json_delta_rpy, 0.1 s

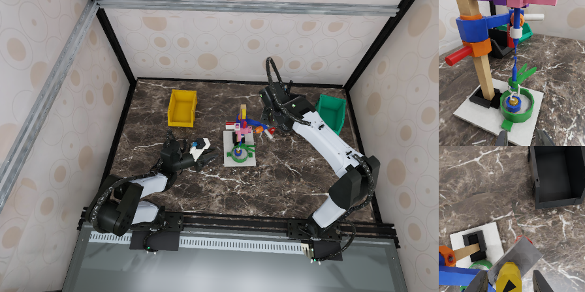R 365 -123 228, 52 -3 -85, -19 -98 -8, 39. L 253 95 143, 44 -87 -23, -89 -45 0, 26. Camera -156 48 978, 46 3 -89, 5 -100 0

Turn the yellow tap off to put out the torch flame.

{}
